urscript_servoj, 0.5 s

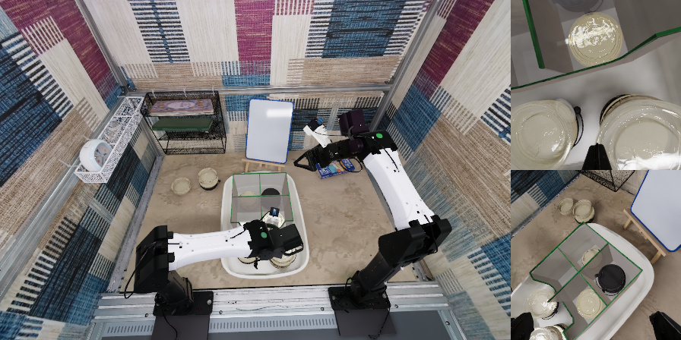R joints 12 94 109 -66 -38 -15, 367 -127 344, 36 70 -62, 71 -64 -31, 92. L joints -75 92 72 -56 -25 -55, 160 1 143, 45 -10 -89, -27 -96 -3, 1. Camera -138 43 891, 64 0 -77, -3 -100 -2
servoj([0.2033, 1.6421, 1.9106, -1.1560, -0.6567, -0.2620]) # right
rq_move(2) # right
servoj([-1.3011, 1.6062, 1.2585, -0.9730, -0.4446, -0.9670]) # left
rq_move(252) # left

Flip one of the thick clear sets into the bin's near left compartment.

servoj([0.3512, 1.7596, 2.0722, -1.1488, -0.5428, -0.1088]) # right
rq_move(0) # right
servoj([-1.1119, 1.3092, 1.0047, -0.4948, -0.5114, -0.7640]) # left
rq_move(255) # left
